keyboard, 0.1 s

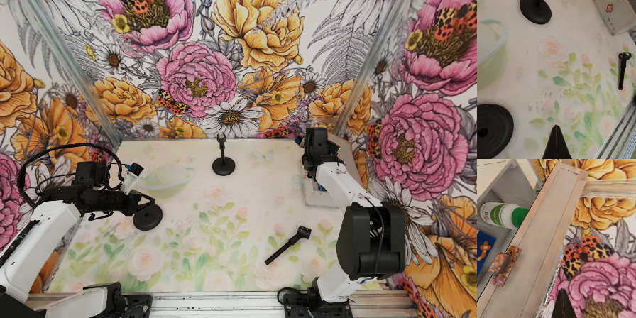R 348 566 522, 67 43 60, 30 -90 31, 0. L -285 605 335, 62 70 37, 76 -39 -52, 0. Camera 797, 0 76 65, 100 0 0

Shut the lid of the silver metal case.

R> r1 w1
